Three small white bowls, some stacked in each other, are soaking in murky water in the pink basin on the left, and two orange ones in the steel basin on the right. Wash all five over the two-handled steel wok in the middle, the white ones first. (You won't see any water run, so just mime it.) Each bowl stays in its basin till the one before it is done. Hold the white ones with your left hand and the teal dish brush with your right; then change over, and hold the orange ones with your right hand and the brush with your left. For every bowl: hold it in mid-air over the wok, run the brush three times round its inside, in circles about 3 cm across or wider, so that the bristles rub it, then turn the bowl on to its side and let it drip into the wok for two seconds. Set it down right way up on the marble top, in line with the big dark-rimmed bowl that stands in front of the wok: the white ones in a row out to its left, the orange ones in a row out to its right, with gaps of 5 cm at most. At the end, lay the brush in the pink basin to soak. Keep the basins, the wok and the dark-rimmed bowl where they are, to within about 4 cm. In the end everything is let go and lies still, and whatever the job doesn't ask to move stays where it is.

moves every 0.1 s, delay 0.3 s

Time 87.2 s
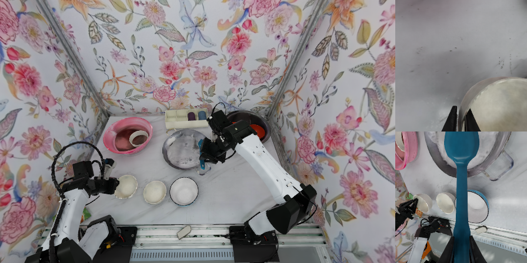C550 R503655343452587511584549478019 L402699336519586547598489481010

L508522484492501497491
L509522483492501496491
L509521483492501497491
L509520484493501497491
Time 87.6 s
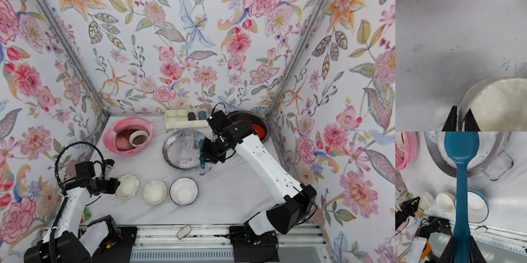C550 R503655343452587511584549478019 L401702336519587546598487484010

L509519484493502497491
L508517484493501497491
L509514485493502497491
L509513485493502497491
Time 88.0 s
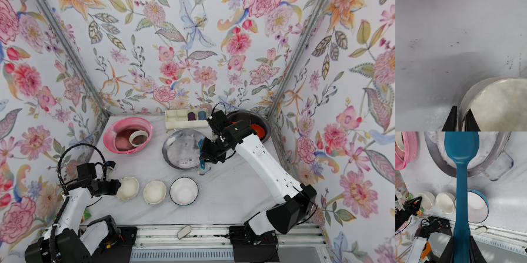C550 R503655343452587511584549478019 L402705336519587545598487484010

L509513484493502497491
L509512484493501497491
L509512483492502496491
L508510485493501497491
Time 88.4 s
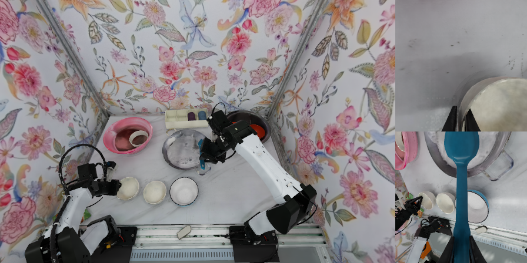C550 R503655343452587511584549478019 L401706336519587545598487484010

L507507488495501497491
L505505492497501498491
L504502496
L502499499
